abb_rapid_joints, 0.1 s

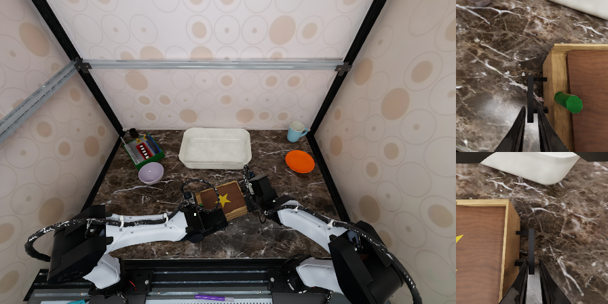R joints 29 78 34 -11 5 6, 293 -164 63, 55 20 -81, 35 -94 0, 18. L joints -66 99 58 -46 -36 -86, 209 71 64, 56 20 -81, 34 -94 1, 19. Camera -58 -53 795, 64 -2 -77, -1 -100 1
T_ROB_R: MoveAbsJ [29.2,78.2,34.4,-10.9,4.6,5.7], vmax, fine, tool0;
T_ROB_R: g_MoveTo 18.1;
T_ROB_L: MoveAbsJ [-66.1,99.4,58.1,-46.2,-36.0,-85.6], vmax, fine, tool0;
T_ROB_L: g_MoveTo 18.7;

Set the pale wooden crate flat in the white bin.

T_ROB_R: MoveAbsJ [29.1,79.9,34.0,-8.2,4.1,5.5], vmax, fine, tool0;
T_ROB_R: g_MoveTo 17.9;
T_ROB_L: MoveAbsJ [-65.5,99.5,56.3,-44.0,-36.0,-84.4], vmax, fine, tool0;
T_ROB_L: g_MoveTo 18.2;
